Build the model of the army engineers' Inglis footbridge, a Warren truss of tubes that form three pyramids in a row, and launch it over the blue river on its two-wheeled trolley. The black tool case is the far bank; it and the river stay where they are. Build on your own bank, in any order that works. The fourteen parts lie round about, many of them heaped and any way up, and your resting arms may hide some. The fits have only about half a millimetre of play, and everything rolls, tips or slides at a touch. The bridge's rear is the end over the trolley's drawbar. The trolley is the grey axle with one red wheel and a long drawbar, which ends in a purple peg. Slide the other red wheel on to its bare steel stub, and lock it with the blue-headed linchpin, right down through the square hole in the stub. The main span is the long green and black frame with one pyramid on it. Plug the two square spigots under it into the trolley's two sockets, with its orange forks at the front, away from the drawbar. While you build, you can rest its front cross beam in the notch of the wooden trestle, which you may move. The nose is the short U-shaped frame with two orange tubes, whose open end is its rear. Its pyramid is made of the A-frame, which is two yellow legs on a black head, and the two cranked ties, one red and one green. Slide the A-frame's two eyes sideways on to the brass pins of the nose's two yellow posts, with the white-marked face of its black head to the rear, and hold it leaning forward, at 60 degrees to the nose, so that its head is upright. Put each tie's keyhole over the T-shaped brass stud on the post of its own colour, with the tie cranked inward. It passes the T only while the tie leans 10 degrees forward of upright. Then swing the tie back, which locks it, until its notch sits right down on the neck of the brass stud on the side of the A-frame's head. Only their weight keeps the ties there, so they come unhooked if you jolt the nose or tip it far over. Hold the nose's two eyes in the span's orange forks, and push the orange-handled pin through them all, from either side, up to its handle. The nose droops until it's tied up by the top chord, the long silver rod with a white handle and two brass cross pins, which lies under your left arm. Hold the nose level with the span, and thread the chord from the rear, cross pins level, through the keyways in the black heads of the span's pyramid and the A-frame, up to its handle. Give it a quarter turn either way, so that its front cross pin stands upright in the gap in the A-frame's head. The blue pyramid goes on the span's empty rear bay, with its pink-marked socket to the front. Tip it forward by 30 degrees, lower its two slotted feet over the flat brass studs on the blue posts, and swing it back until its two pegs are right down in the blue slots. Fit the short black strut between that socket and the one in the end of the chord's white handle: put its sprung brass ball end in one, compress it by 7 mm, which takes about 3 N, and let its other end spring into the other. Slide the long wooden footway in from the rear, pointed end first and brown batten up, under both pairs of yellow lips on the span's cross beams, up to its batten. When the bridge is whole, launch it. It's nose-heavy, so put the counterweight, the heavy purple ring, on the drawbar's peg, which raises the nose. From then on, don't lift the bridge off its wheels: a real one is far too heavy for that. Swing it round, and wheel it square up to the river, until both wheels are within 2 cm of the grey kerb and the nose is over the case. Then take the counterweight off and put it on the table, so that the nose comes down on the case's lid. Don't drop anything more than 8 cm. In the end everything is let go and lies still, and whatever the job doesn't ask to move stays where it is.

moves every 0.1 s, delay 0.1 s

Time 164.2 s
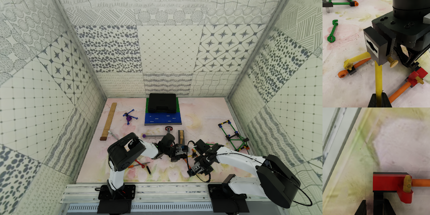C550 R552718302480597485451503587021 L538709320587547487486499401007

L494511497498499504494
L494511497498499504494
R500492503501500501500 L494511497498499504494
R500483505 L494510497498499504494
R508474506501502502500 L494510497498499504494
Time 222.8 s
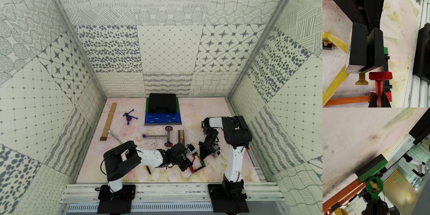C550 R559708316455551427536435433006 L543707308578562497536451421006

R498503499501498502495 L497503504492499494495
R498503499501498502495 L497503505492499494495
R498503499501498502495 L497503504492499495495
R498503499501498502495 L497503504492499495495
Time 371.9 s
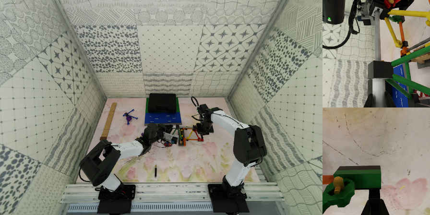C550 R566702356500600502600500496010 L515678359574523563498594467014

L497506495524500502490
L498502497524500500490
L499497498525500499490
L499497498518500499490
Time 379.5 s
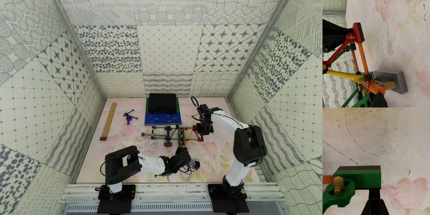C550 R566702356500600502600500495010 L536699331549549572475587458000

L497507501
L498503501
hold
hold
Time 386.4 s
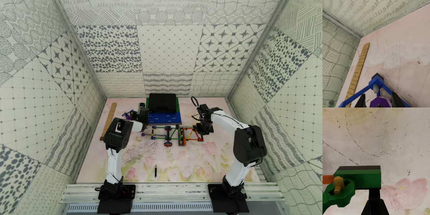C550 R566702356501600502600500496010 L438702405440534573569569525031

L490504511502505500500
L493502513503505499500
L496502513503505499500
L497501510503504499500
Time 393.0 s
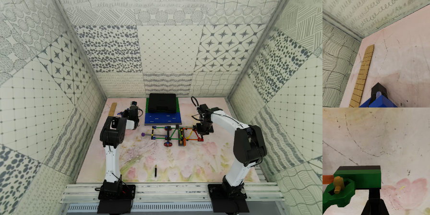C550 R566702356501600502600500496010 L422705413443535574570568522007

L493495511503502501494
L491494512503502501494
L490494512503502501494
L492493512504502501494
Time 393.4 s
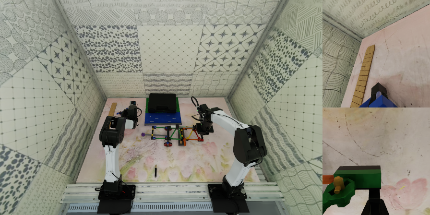C550 R566702356501600502600500496010 L420705414443535574570568521007

L494493510504501501494
L496494509504501501494
L497494509504501501494
L497494509504501501494
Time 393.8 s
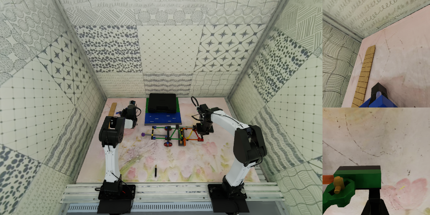C550 R566702356501600502600500496010 L419705415444536574570568520007

L497493509505501501494
L497494508505501501494
L499493506504501500494
L501493504504501500494
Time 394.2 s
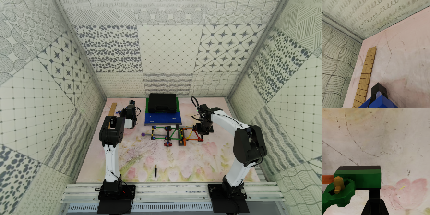C550 R566702356501600502600500496010 L418705416443534575569569521007

L501493503503500500494
L501494503
L501494502
L501495502
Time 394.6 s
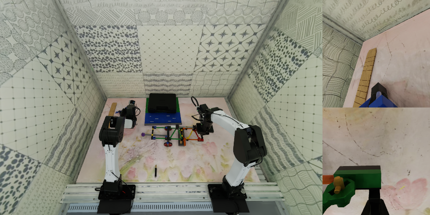C550 R566702356501600502600500496010 L418705416444534576570568521007

L501496501
L501497500
L501498500
hold
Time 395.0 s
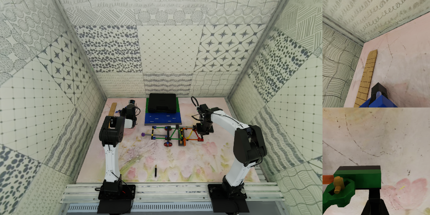C550 R566702356501600502600500496010 L418704417444533576570568522007

hold
hold
hold
hold
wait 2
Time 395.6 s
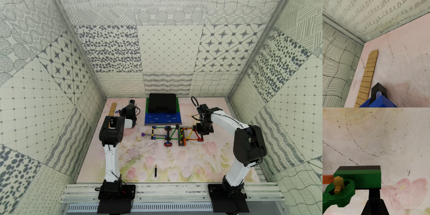C550 R566702356501600502600500496010 L418704417443532576569568523007

L498490500
L497480499
L497470499
L497461499
L497463500
L497473500
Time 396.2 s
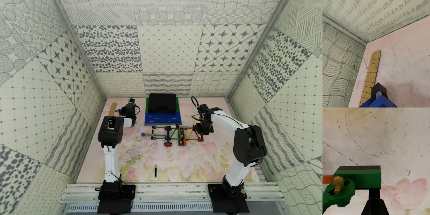C550 R566702356501600502600500496010 L418697417443532576569568523007

L497487499
L497495497
L497494498
L498492499
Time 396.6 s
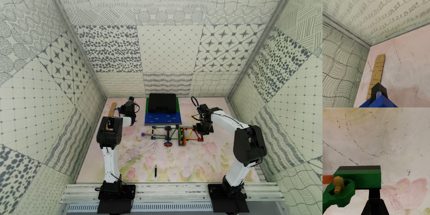C550 R566702356501600502600500496010 L417696417443533575569569522007

L499491500
L501493500
L501497500
hold
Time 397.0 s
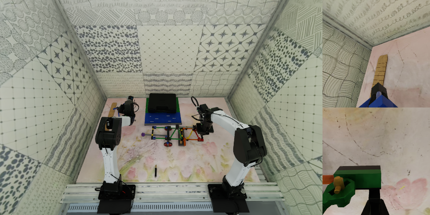C550 R566702356501600502600500496010 L417693417443532576570568523007

L501503500
L500503500
L500503499
L500502499
L500502499
L500503499
L500502499
L500502499
L500502499
L500502499
L500502499
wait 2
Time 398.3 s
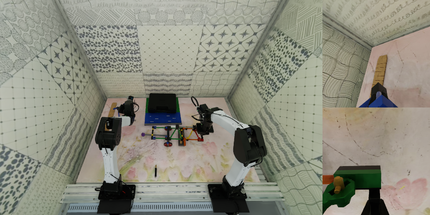C550 R566702356501600502600500496010 L417693417444533576570568522007

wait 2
L504499496499501499494
L508498491498502498494
L512491470496508491494
L514481453495513484494
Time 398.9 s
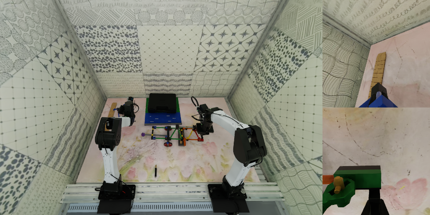C550 R566702356501600502600500496010 L418695413445536576571568518007

L520482440493520475494
L524488438491523469494
L527505438487527466494
L532520437482529465494
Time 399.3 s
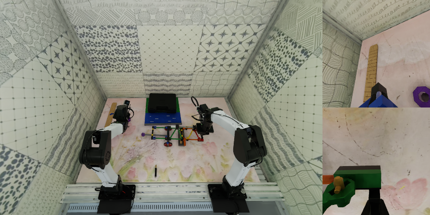C550 R566702356501600502600500496010 L420685393470548582586550502007

L536526437479532464494
L539524436479533463494
L540519435480534462494
L543516433480535462494
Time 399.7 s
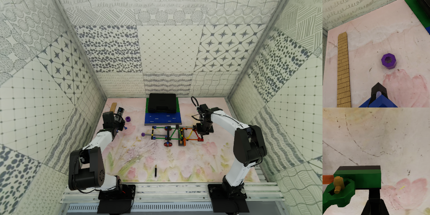C550 R566702356501600502600500496010 L425690375509564576595519473007

L545514430481536462494
L546511427481536462494
L546505424483536461494
L545501423483536460494
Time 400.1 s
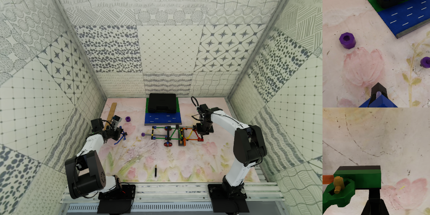C550 R566702356501600502600500496010 L432695356549567556583483447007

L544497420484535458494
L544492416485533457494
L542491419487528461494
L538489427490523465494
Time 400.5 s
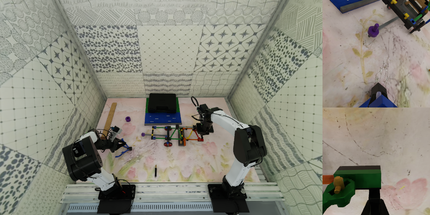C550 R566702356501600502600500496010 L440701334581553523552450431007

L529490449494514474494
L521493466495508480494
L513494482496503487494
L509496489495501490494
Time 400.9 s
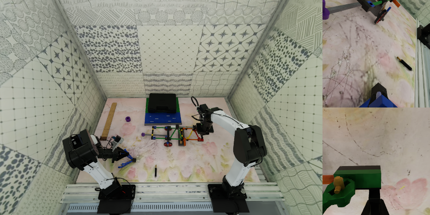C550 R566702356501600502600500496010 L445703323591540512535443425007

L508493492493500491494
L506492494493499492494
L506491494493499492494
L506491494493499492494
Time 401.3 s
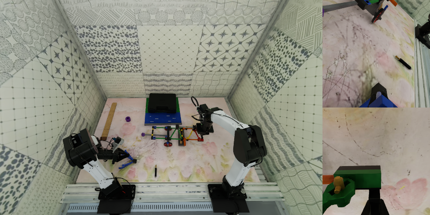C550 R566702356501600502600500496010 L446704322591539511533443425007

L506491494493499492494
L506491494493499492494
L506491494493499493494
L505490495493499494494
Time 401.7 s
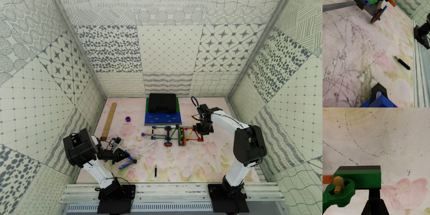C550 R566702356501600502600500496010 L446704321592537510532442425007

L504490496494498495494
L503492497495498496494
L502494499497499497494
L501496500
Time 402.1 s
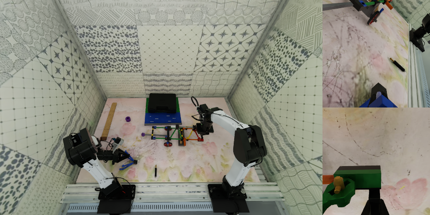C550 R566702356501600502600500496010 L447702320594534510530437428007

hold
hold
hold
L499501501
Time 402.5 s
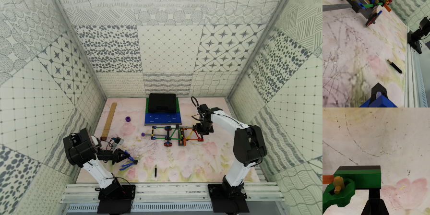C550 R566702356501600502600500496010 L447701320594533510530436429007

L499501501
L500501501
L499501501
L499501501
L499501501
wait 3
L500505501
L500508501
L500509501
L499510501
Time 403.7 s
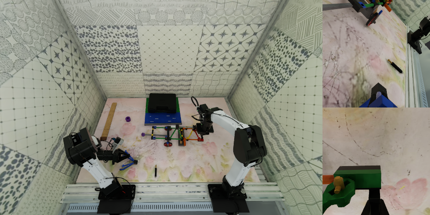C550 R566702356501600502600500496010 L447703320594533509529436429007

L499510501
L500511501501499501494
L500508501
L500505500
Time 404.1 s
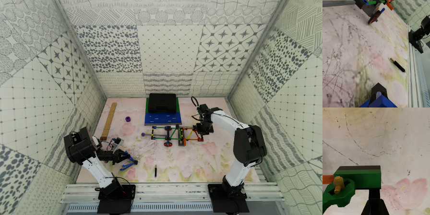C550 R566702356501600502600500496010 L447705321594533510530436429007

L501503500
L501503500
L501503500
L501503499
L501503499
L501503499
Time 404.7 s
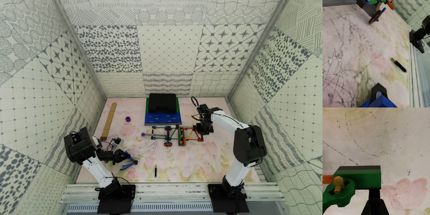C550 R566702356501600502600500496010 L447705321594533510530436429007

L500503500
L500503500
L499503500
L499503500
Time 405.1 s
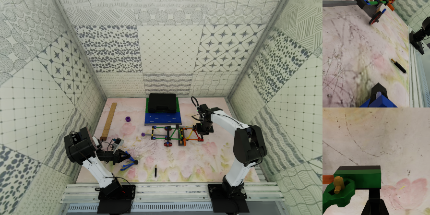C550 R566702356501600502600500496010 L447705321594532511530436430007

L499503500501501501514
L499503500501501501512
L499502499500501501510
L501498497
L501497497
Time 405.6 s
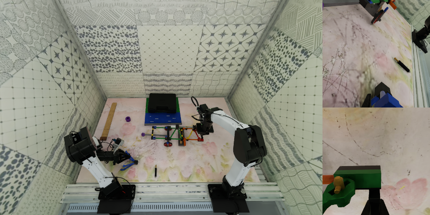C550 R566702356501600502600500496010 L447706321593534512531438428018

L501497497
L501497497
L501497498
L501496499
L501496500
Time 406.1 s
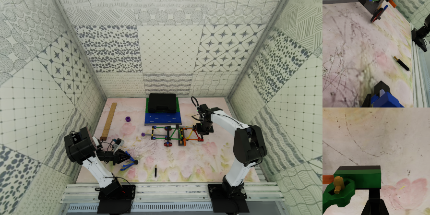C550 R566702356501600502600500496010 L447707321593534510531438428018

L501496500
L500497500
L500498501
hold
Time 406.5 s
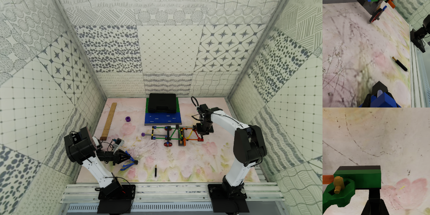C550 R566702356501600502600500496010 L447706320594533510530436429018

hold
hold
L493495503
L486491505
L475484505
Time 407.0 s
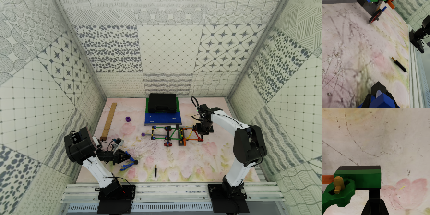C550 R566702356501600502600500496010 L446705321594533510531436430018

L467479503
L479465496
L494453489499503499500
L520456480500507511500
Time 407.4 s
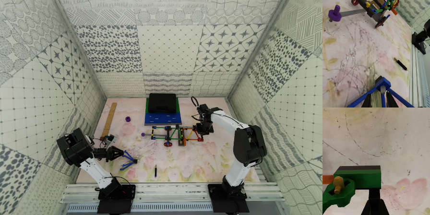C550 R566702356501600502600500496010 L437697323593535513533438429018

L535464476502509524500
L542477473500509532500
L536490476499506537500
L524502484498501539505
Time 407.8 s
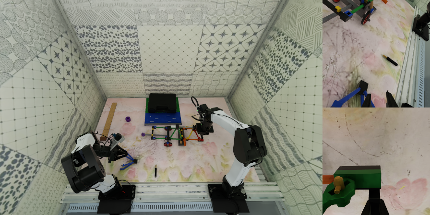C550 R566702356501600502600500496010 L451684314579561505539457419018

L518507491499499541505
L514508495500496542500
L511506501503494543500
L509502508508492545500
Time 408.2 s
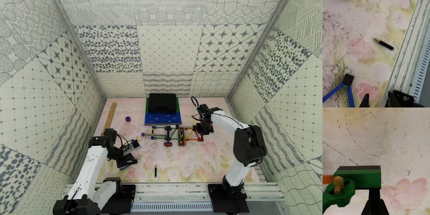C550 R566702356501600502600500496010 L460685304548588495539473412023

L510497515513490545500
L512495517516490544505
L514494515517490543505
L505499511518491542500
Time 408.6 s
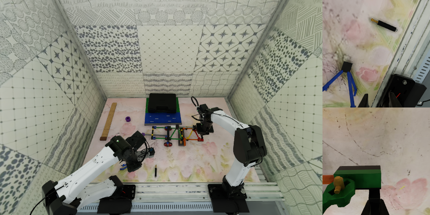C550 R566702356501600502600500496010 L466684300503600498537497407027

L497502506519494541500
L479507508519497540500
L470510512518500540500
L465517517516503538505
